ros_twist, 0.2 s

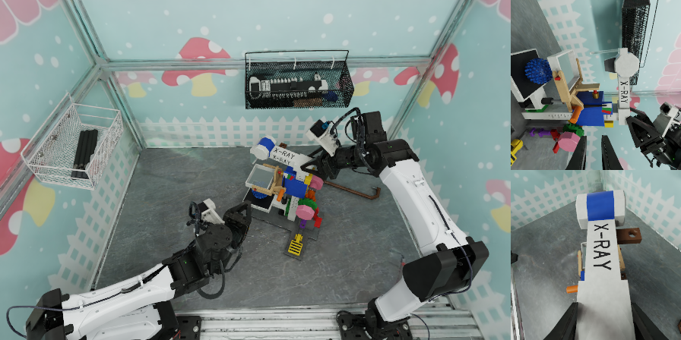R 368 -111 329, 36 73 -58, 85 -51 -10, 49. L 255 67 275, 91 -39 -15, 8 -20 98, 17. Camera -121 48 892, 63 -1 -77, -1 -100 0

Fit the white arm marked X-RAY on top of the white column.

right_twist: {linear: {x: 0.005, y: -0.001, z: -0.002}, angular: {x: 0.00, y: 0.03, z: 0.16}}
right_gripper: {position: 0.043}
left_twist: {linear: {x: 0.000, y: 0.000, z: 0.000}, angular: {x: 0.00, y: 0.00, z: 0.00}}
left_gripper: {position: 0.017}
